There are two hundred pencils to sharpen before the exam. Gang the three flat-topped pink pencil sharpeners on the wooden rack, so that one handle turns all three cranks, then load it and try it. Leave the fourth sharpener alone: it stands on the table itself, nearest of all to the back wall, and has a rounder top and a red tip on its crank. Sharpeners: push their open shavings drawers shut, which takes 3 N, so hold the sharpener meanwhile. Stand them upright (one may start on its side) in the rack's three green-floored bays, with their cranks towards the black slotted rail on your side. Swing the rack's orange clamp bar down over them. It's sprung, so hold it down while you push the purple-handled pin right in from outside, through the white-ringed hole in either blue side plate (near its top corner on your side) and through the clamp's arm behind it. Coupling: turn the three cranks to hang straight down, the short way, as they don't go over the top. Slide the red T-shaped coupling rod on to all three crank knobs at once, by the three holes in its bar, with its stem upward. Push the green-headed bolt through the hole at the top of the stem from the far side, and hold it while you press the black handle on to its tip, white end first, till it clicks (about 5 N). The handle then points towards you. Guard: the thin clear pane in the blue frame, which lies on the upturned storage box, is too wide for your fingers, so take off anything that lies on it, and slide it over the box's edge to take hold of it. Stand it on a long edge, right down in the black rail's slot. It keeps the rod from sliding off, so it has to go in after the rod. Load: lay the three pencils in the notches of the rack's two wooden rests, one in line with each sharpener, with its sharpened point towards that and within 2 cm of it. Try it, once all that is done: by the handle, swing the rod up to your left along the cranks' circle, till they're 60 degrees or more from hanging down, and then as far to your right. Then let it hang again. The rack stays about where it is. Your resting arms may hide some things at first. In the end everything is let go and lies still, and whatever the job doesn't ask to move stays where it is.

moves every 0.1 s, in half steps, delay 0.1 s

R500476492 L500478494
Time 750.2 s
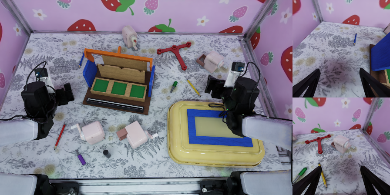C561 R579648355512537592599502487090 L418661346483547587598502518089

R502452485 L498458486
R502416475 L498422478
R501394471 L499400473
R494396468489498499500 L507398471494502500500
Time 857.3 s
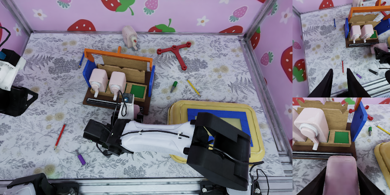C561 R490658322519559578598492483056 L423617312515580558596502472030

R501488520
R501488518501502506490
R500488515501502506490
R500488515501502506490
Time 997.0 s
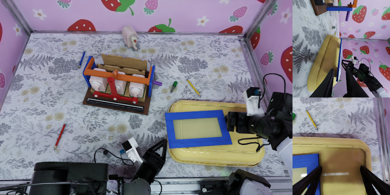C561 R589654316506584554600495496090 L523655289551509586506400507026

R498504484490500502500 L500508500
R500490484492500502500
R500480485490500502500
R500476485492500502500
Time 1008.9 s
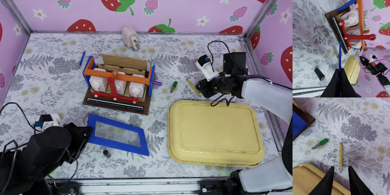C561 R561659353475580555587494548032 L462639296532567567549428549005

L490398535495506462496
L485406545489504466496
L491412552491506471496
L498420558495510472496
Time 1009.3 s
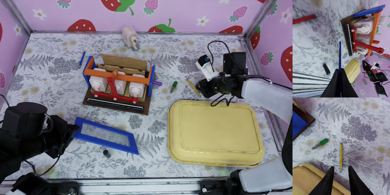C561 R561659353475580555587494548032 L451638297531583547542444571005

L498426566497508474496
L501430576500504475496
L503432586502500477496
L504434598504494476496
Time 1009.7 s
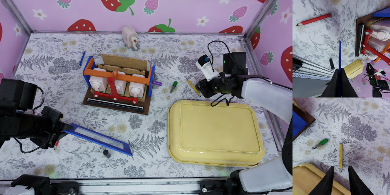C561 R561659353475580555587494548032 L447640298534591523541464584005

L503438609508490475496
L510438619510484475496
L516444626512482474496
L522452627508478475496
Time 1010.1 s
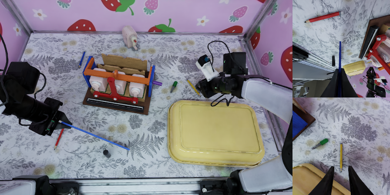C561 R561659353475580555587494548032 L445641303538592500538485591005

L524458626506474476496
L524464626504470476496
L524468626503468479496
L525472624507470480496
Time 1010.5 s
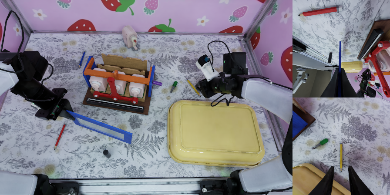C561 R561659353475580555587494548032 L447643313545587482532504595005

L526474619512472482496
L524470603523476486496
L522468602530478488496
L520468602535480491496
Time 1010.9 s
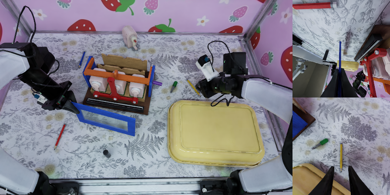C561 R561659353475580555587494548032 L448645318548584475528513595005

L519470607537482491496
L519470607537482491496
L518468605539482490496
L521466606541482492496
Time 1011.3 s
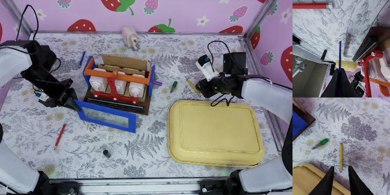C561 R561659353475580555587494548032 L448646321549583474526514595005

L520464604541484492496
L520464604541484492496
L520464604541484492496
L520464596539484490496
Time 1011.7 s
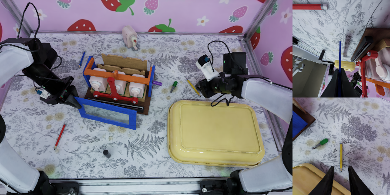C561 R561659353475580555587494548032 L448647324549584475525514596005

L521464592539484490496
L520464588539486490496
L520462588539486492496
L520462588539486492496
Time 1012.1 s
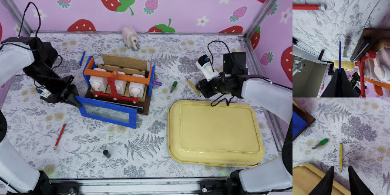C561 R561659353475580555587494548032 L448647325549584475525514596005

L520462586539486492496
L518468578537486491496
L512476565533488494496
L507482550528492497496
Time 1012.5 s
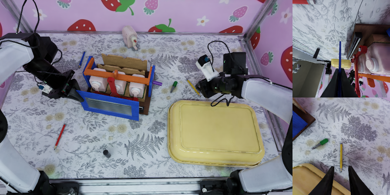C561 R561659353475580555587494548032 L450644330552583481522508597005

L502486541524496498496
L500490533520500499496
L500498525515500500496
L498502517509500502496
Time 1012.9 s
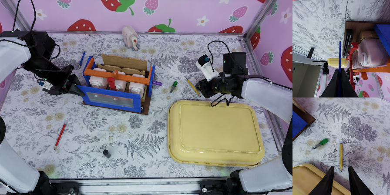C561 R561659353475580555587494548032 L451642334553584490519500598005

L498502509
hold
hold
hold
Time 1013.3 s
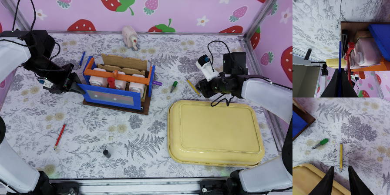C561 R561659353475580555587494548032 L451642336553584493518497598005

hold
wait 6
L499500504
L503500512
L505498519
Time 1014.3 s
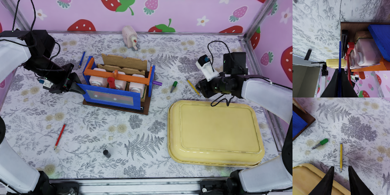C561 R561659353475580555587494548032 L451642336553585493519496598005

L505504519
L504512516492500500496
L502522510488498501496
L501526504487498499496
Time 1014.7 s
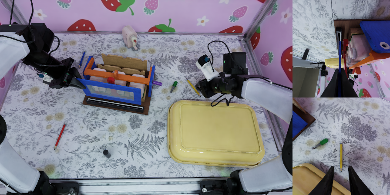C561 R561659353475580555587494548032 L451638339553585496520492598005

L500530500487498499496
L500532500490498501496
L500534500490498501496
L500534500490498501496
L500534500490500501496
L500534500490500501496
L500534498490500501496
